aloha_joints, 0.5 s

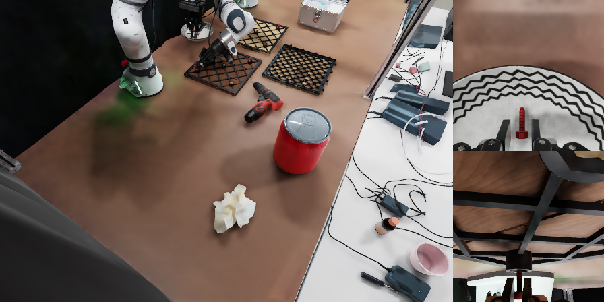R joints 51 30 5 -125 -2 94 2, 150 -297 54, -47 -72 -50, 84 -55 0, 11. L joints -85 26 -5 -130 88 178 -89, -68 -42 24, 2 -40 -91, -100 -5 0, 21. Camera 852 -1149 859, -30 48 -83, 85 52 0
[-1.490, 0.456, -0.079, -2.263, 1.537, 3.099, -1.553, 0.24, 0.885, 0.524, 0.087, -2.176, -0.037, 1.644, 0.041, 0.12]

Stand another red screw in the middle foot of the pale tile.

[-1.492, 0.459, -0.077, -2.259, 1.542, 3.099, -1.558, 0.00, 0.888, 0.470, 0.095, -2.209, -0.045, 1.658, 0.031, 0.25]
